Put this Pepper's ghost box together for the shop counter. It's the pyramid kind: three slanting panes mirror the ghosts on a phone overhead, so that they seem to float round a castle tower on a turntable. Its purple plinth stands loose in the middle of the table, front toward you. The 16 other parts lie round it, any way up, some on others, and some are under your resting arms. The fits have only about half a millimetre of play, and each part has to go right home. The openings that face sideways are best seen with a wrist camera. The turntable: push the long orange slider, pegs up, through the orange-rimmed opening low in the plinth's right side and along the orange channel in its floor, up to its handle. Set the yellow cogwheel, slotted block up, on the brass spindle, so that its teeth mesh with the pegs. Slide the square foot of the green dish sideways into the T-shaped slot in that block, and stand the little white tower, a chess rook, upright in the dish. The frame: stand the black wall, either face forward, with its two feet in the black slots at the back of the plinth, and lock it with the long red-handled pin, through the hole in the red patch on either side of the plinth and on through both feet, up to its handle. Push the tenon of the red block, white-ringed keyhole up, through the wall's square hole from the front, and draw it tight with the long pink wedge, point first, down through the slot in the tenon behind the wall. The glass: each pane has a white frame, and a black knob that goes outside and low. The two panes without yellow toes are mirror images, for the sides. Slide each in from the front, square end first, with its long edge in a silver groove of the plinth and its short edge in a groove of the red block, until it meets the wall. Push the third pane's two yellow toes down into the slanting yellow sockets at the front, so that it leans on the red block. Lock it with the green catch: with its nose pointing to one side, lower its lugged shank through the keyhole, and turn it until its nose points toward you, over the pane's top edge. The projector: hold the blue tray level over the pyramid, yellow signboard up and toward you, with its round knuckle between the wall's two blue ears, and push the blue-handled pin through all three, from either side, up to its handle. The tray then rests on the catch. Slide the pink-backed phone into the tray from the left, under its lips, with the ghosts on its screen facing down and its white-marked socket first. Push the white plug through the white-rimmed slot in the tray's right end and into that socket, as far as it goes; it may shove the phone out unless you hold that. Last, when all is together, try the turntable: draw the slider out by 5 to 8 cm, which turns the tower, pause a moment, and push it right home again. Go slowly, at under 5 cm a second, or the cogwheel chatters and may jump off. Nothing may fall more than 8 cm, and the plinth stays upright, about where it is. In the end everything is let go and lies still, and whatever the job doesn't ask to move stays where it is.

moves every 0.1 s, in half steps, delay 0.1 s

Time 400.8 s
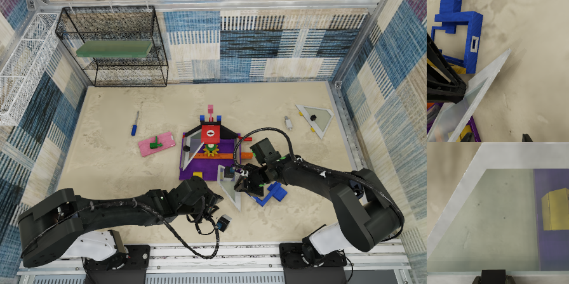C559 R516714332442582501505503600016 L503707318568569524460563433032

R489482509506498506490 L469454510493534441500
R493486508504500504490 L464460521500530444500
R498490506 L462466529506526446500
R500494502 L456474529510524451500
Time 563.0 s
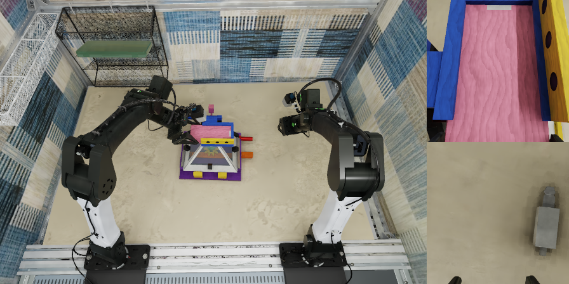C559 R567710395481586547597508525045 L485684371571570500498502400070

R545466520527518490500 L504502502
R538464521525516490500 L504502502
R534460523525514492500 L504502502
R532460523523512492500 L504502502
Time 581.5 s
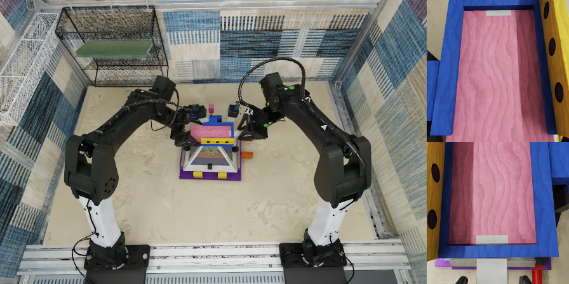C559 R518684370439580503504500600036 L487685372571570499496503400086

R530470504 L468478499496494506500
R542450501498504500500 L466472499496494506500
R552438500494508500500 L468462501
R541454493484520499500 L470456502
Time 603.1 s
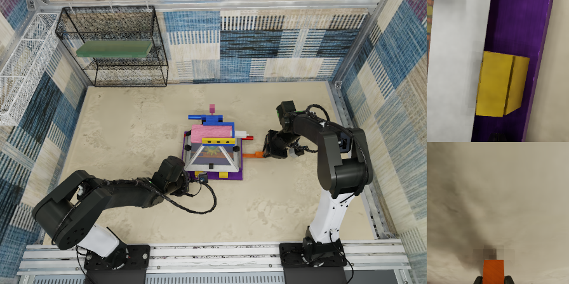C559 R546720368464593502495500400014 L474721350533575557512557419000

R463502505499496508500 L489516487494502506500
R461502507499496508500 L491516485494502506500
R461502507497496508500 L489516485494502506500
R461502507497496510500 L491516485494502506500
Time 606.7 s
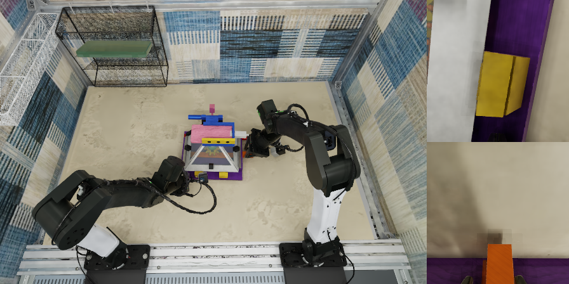C559 R529719369455590501498500400029 L473721350533575557512557419000

R534508497499504486500 L491514487494500506500
R531510494499504486500 L491514487494500506500
R545506493497504486500 L494498494494500506500
R557500492495506486500 L498480498494502504500
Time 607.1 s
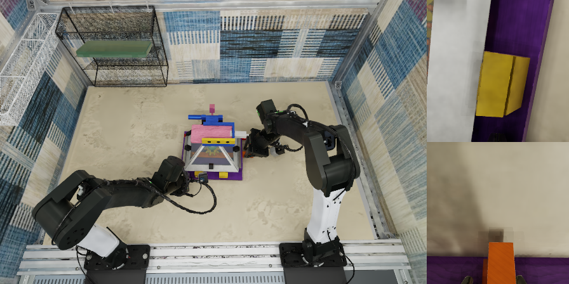C559 R529720369456590501498500400029 L473721350533575557512557419000

R561492493495504490500 L496472494494502504500
R555484492497502492500 L495466490
R551470492 L499458492
R552458496 L504450498504500496500
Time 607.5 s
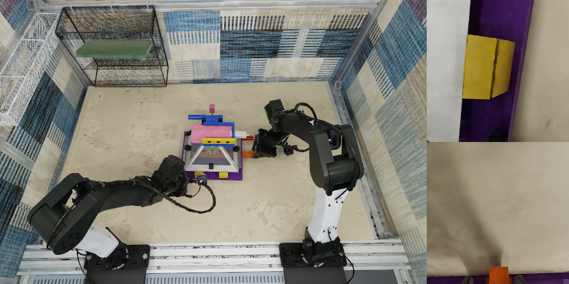C559 R538720369461592499495496400029 L471722347528581552509552415000

R560436499506498498500 L508442505509500491500
R564420499508496499500 L518420525518500481500
R550426496506496498500 L527418536522500478500
R527418490511486493500 L535414543522504474500
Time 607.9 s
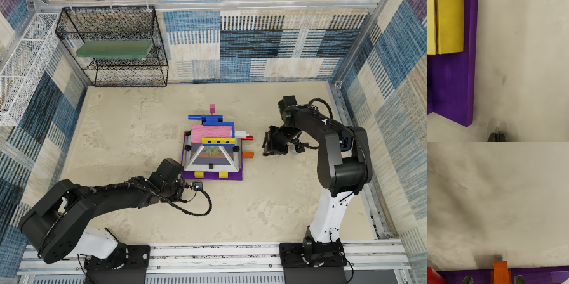C559 R547714370461592500494497400029 L465723340521587544505544410000

R507412485513478489500 L538412549522506470500
R501406482515476487500 L540408551525506468500
R487400483519472483500 L546398558525510464500
R478402478522468482500 L547392562523514460500
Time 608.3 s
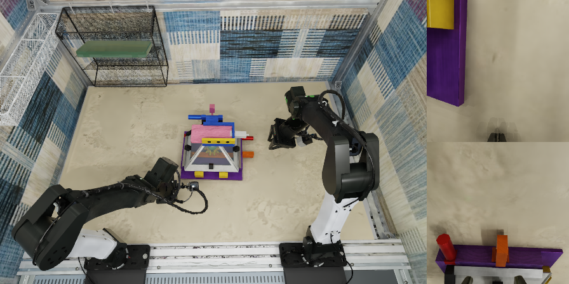C559 R550703370464593503501504400029 L462722338521590539506539408000

R476418476519472483500 L549394566525514462500
R474412472522470482500 L545380568524518454500
R474402470526468478500 L541368567520524447500
R484422477522476482500 L541374567526520452500
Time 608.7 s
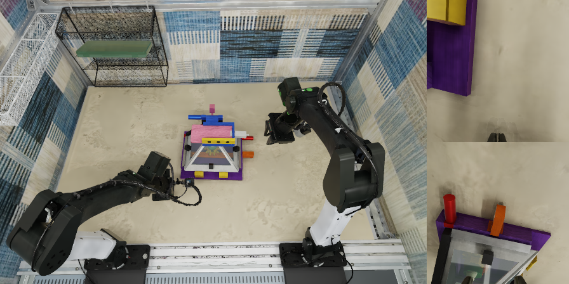C559 R544691368470595507517513402029 L461719339529590532508531405000

R482426475525474482500 L539358563528526446500
R484436471528472480500 L532348555529530442500
R492452477521478484500 L528360556532524448500
R483456481525476484500 L526348554538524447500
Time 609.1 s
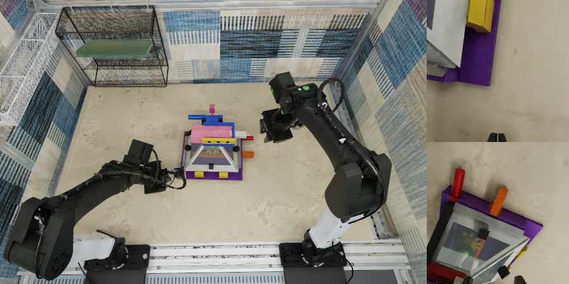C559 R540681364476596513533521408029 L458710341545585526511524403000

R487462485529476484500 L525346542540528447500
R491472489525482486500 L522360546542522455500
R491476489523484490500 L522366550545520461500
R492480493525484488500 L517362541549520460500
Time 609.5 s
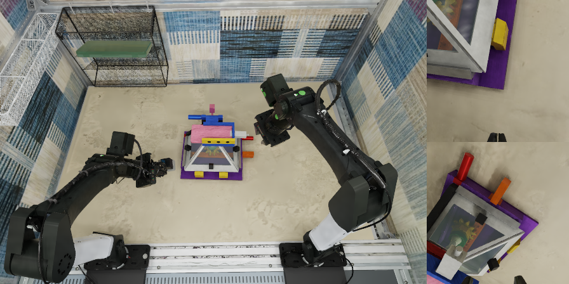C559 R536677361480596519544526414029 L457701342561576523511521403000

R485482491529480486500 L505344542552518454500
R487482493525484490500 L504356546553514462500
R488478497527486492500 L509358541553516466500
R490476499529484492500 L503356532555516464500
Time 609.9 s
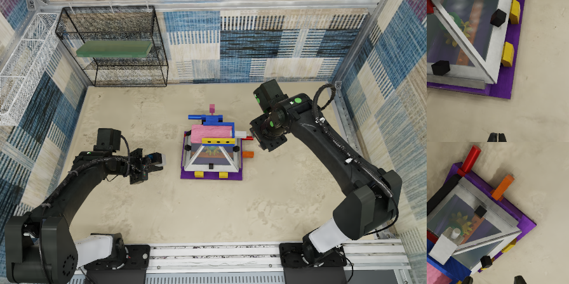C559 R534676358483595525553530421029 L455692343571566524513522403000

R483476491533478489500 L494342532557514460500
R484476495529482492500 L495358532557510468500
R488474499529486492500 L500362526558512470500
R484472497535482491500 L506386523554512480500
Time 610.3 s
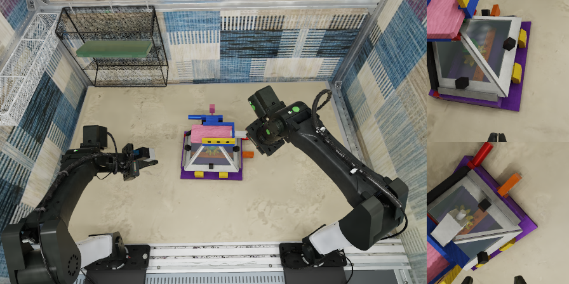C559 R531674356483593532562535430029 L453682343580553528516525405000

R475468484541474489500 L506400525549510486500
R470460478547470490500 L506410529549510492500
R472452480553470490500 L506416529549508494500
R473450482555472490500 L503418532549506494500
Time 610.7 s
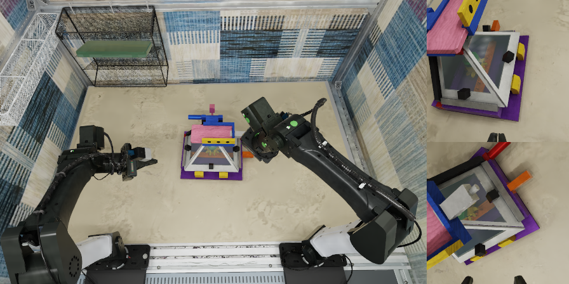C559 R526672351483589542573540445029 L453679342583548527516526405000

R473452482555474490500 L503420532546506496500
R477450484555476494500 L502430530544506497500
R483452489550480496500 L500452526534504499500
R487454493546486500500 L498478520522502500500
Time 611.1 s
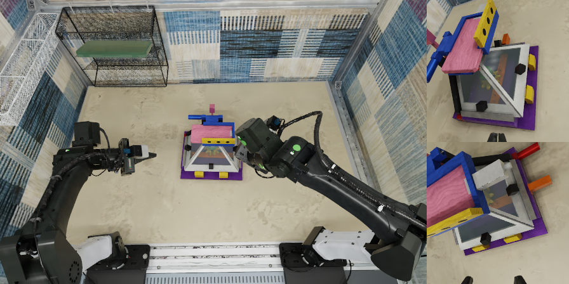C559 R521668344478580556583545468029 L454670344585542531515538409000

R488456497540490501500 L499492516512500501500
R492462497534492503500 L499496512508500503500
R494466500530496502500 L500500506
R496468500528496504500 L500502504
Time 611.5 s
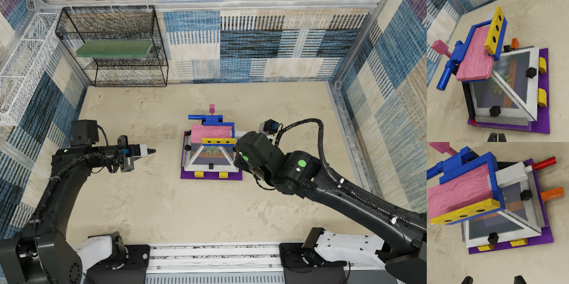C559 R519664341474572565586547482029 L454668346586539534514545412000

R494468498526496504500
R494468498526496506500
R494470498524498506500
R498474502520500506500 L498504500
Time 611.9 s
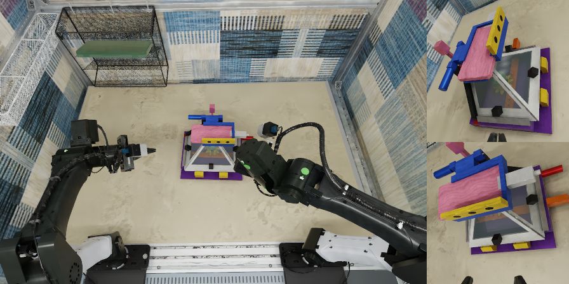C559 R518662339472567569587547490029 L454668346586539534514546412000

R500476506515502507500 L498504500
R501480508513502507500 L498504500
R499480508511502507500 L498504500
R500482506509504507500 L498504500
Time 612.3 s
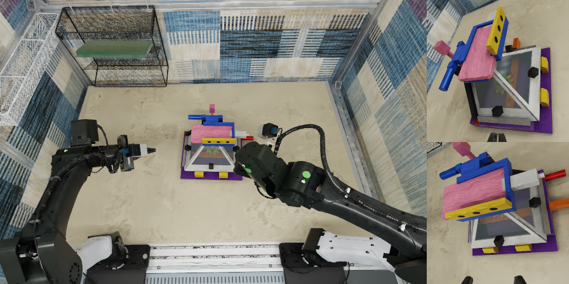C559 R518662339471565571588547492029 L454668346586539534514546412000

R499480508509504507500 L500504500
R500484506509502507500 L500504498
R500488504506502504500
R500494502
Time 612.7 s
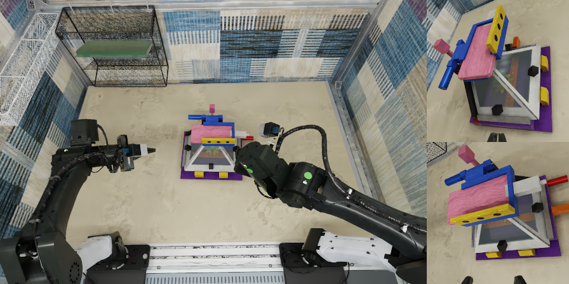C559 R518660340471562573587550493029 L453668347585540534514545412000

hold
hold
hold
R498502500500500500540 L500500500500500498540
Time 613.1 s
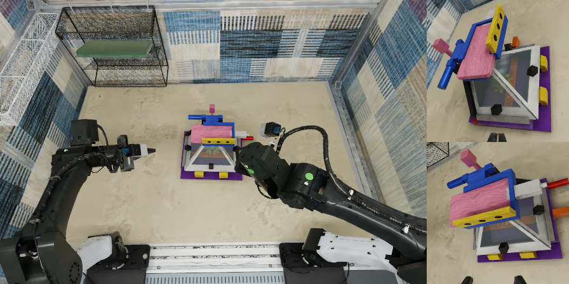C559 R519659340471560574586550493029 L453668346585540534514545412000

R498500500500500500540 L500500500500500498540
R498502500500500500522 L500500500500500498540
L502500500500500498531
L502500500500500498524
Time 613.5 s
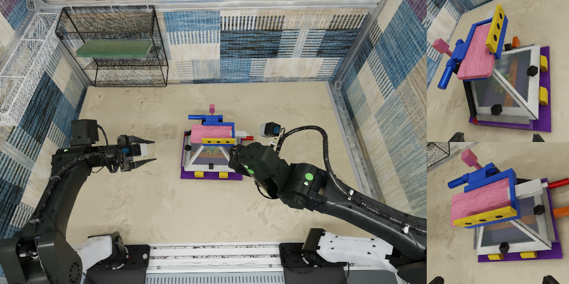C559 R518659340470560574586550493069 L453668346585540534514545412054

L502500500500500498509
hold
hold
hold
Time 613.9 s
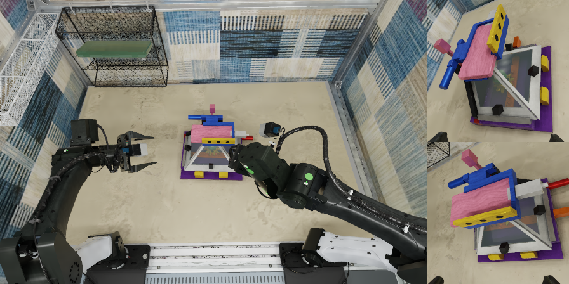C559 R518659340470560574586550493069 L453668347585540534514546412070

L500502496
hold
hold
hold
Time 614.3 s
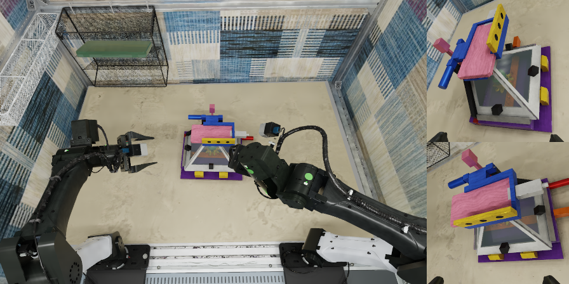C559 R518659340470560574586550493069 L453668347585540534515545412070

hold
hold
hold
hold
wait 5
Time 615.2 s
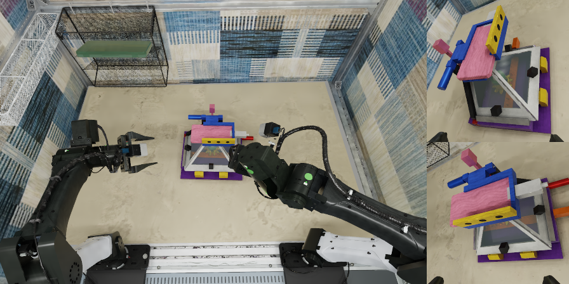C559 R518659340471560574586550493069 L454668346586539534515545412070

hold
hold
hold
hold
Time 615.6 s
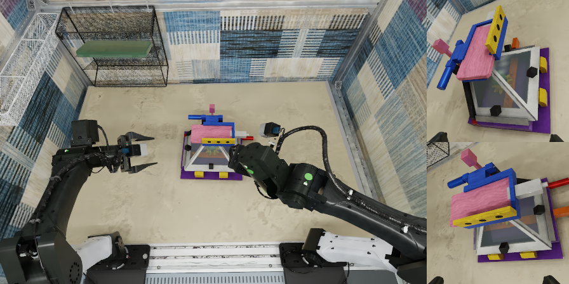C559 R518659340471560574586550493069 L454668346586539534515544412070

done
